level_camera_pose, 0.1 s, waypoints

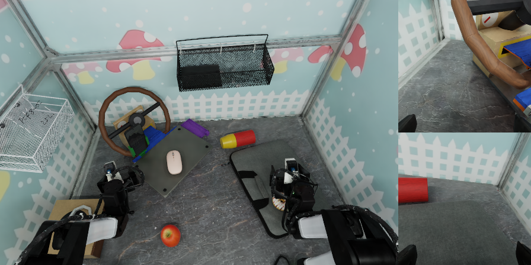R 318 743 429, 10 17 98, 98 -18 -6, 92. L -351 752 421, -35 27 90, 93 1 36, 92. Camera 861, -3 77 64, 100 3 0
R579686357510517598598482494092 L412688355465527590593501536092

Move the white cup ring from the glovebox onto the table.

L411691352461536584591500542053
